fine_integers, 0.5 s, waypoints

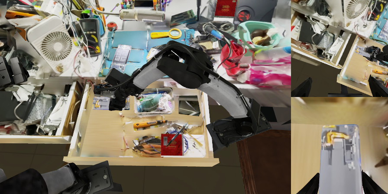R 328 139 -94, 20 55 -81, 94 -35 0, 66. L 276 353 305, 49 1 -87, 1 -100 -1, 92. Camera -110 69 714, 45 -10 -89, -32 -94 -6
32789,13910,-9362,-22090,-15323,-7161,6577,27628,35274,30513,-30328,-78,-7933,9180

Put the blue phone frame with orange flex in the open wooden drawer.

32586,13613,-11053,-22225,-15260,-7060,5873,27630,35273,30521,-30326,-75,-7938,9180
